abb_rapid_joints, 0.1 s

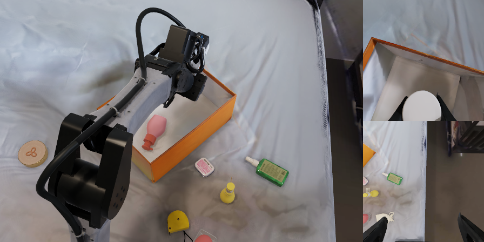R joints -13 77 100 -85 -6 -12, 276 -275 323, 48 0 -88, 2 -100 1, 92. L joints -11 115 92 -30 5 7, 512 117 134, 57 -19 -80, -34 -94 -1, 34. Camera -13 50 815, 51 9 -85, 17 -98 0
T_ROB_R: MoveAbsJ [-12.5,77.3,99.8,-84.6,-5.6,-12.3], vmax, fine, tool0;
T_ROB_R: g_MoveTo 91.8;
T_ROB_L: MoveAbsJ [-10.9,115.1,91.7,-30.4,5.2,7.5], vmax, fine, tool0;
T_ROB_L: g_MoveTo 34.0;

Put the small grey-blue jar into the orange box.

T_ROB_L: MoveAbsJ [-4.5,115.5,84.5,-26.0,11.8,17.9], vmax, fine, tool0;
T_ROB_L: g_MoveTo 10.9;
